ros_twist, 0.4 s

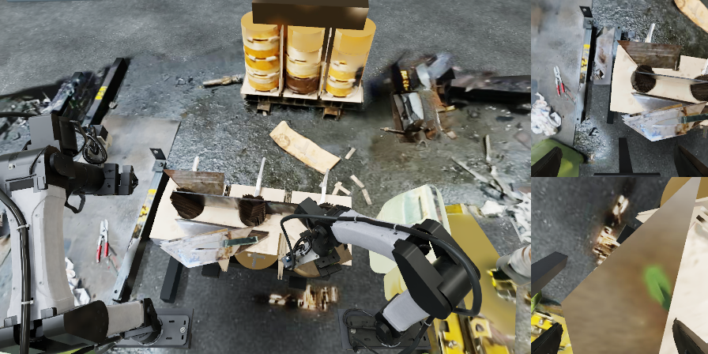R 193 -146 14, -1 6 -100, 92 40 2, 92. L 272 350 313, 47 -1 -88, 1 -100 2, 92. Camera -100 -19 889, 56 3 -83, 1 -100 -3

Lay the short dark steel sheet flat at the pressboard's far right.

right_twist: {linear: {x: 0.001, y: 0.000, z: -0.003}, angular: {x: 0.00, y: 0.00, z: 0.00}}
right_gripper: {position: 0.092}
left_twist: {linear: {x: 0.000, y: 0.000, z: 0.000}, angular: {x: 0.00, y: 0.00, z: 0.00}}
left_gripper: {position: 0.092}
